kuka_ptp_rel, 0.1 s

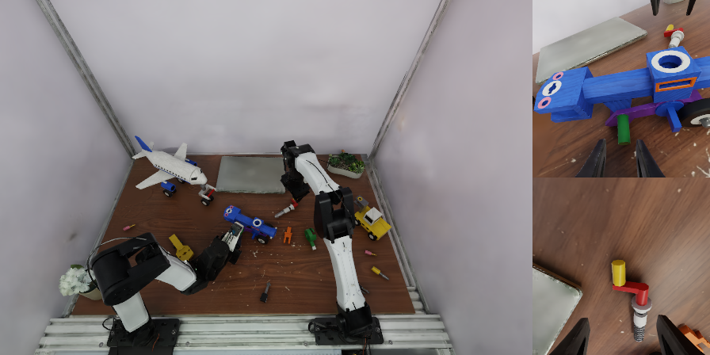R joints 16 140 129 -77 0 76, 467 -172 66, 6 -1 -100, -86 -51 -4, 61. L joints -52 103 24 52 -26 1, 296 46 49, 84 -36 -39, -47 -86 -21, 29. Camera -120 -53 896, 63 -1 -78, -1 -100 1

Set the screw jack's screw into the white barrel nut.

R: PTP_REL {A1 0.02, A2 -0.22, A3 -0.40, A4 0.24, A5 -0.05, A6 -0.06}
R: GRIP(62.0)
L: GRIP(29.2)
